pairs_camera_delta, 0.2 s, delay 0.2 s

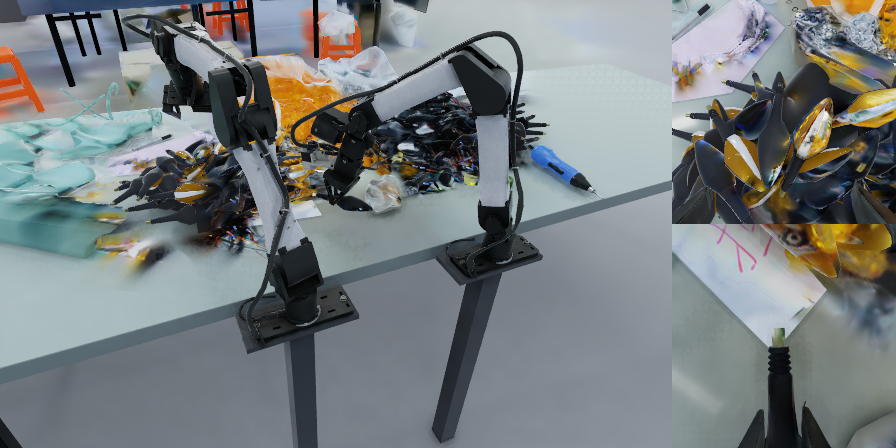R -2 -64 1134, -27 68 68, 47 -53 71, 22. L -329 -263 1115, -6 34 94, 100 0 6, 91. Camera 678, 1 -81 -59

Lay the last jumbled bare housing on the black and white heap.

R: position x=+20 y=-110 z=-20 rotation rx=+6.3 ry=-9.0 rz=-0.6 grip=-22 | L: grip=+1
